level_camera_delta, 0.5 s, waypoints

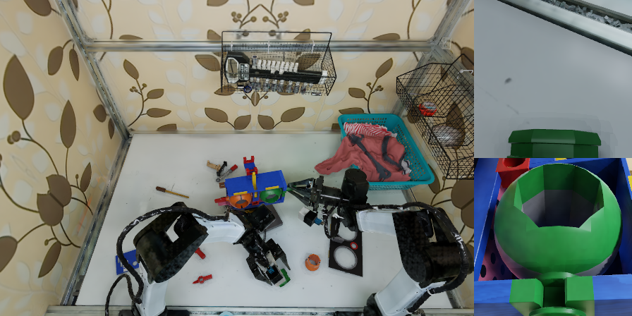R 161 732 472, -94 10 33, -5 -99 16, 16. L 112 864 251, 58 67 -46, -79 33 -52, 65. Camera 893, -1 78 63, 100 2 0

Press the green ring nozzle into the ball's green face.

R500500500500500500497 L501500500500500500458
